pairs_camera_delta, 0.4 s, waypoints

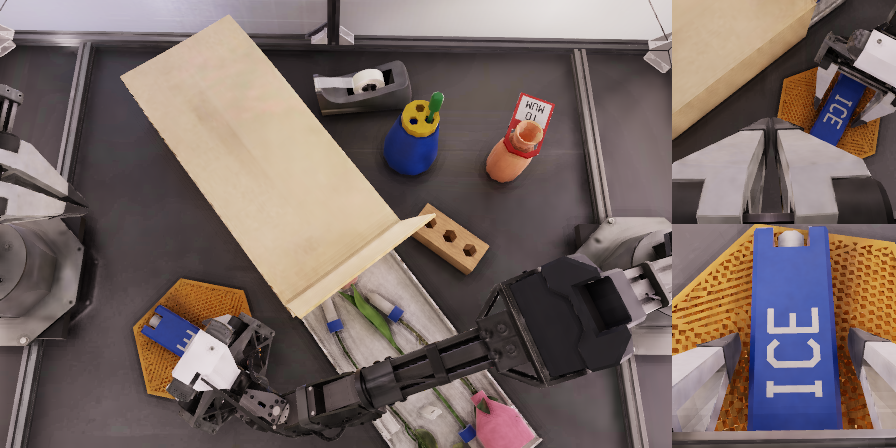R -188 176 724, -71 -20 67, 49 -83 27, 60. L -232 -16 455, 57 25 78, -1 95 -30, 0. Camera 773, 1 -30 -95

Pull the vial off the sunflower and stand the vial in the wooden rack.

R: position x=-1 y=-6 z=-6 rotation rx=+0.0 ry=-0.4 rz=+0.7 grip=+1 | L: position x=+1 y=+1 z=+0 rotation rx=+0.0 ry=+0.2 rz=-0.2
